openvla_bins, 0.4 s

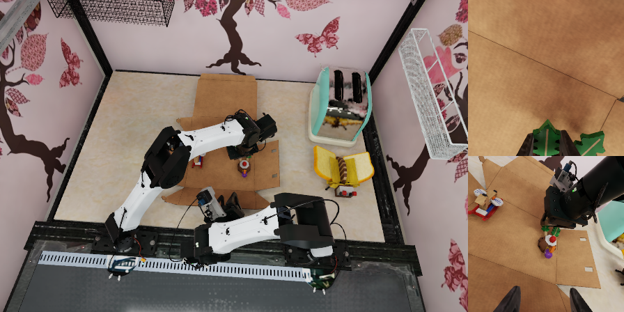R -20 126 834, 9 -65 75, 83 -38 -42, 43. L 17 -16 1011, -13 18 98, 95 -27 17, 23. Camera 915, 2 -50 -87

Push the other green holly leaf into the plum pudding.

128 128 128 128 128 128 120 128 128 126 129 128 127 113
